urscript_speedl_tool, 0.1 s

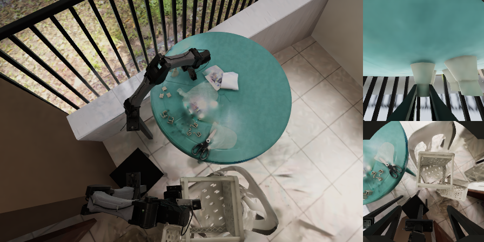R 3 866 -102, 44 90 6, 10 2 -99, 92. L 17 1123 722, -34 78 52, -84 -1 -53, 24. Camera 1180, 0 96 28, 100 0 0

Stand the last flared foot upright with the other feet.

speedl(in_tool([0.000, 0.000, 0.000, 0.00, 0.00, 0.00]), a=5) # right
rq_move(0) # right
speedl(in_tool([0.000, 0.000, 0.000, 0.00, 0.00, 0.00]), a=5) # left
rq_move(121) # left
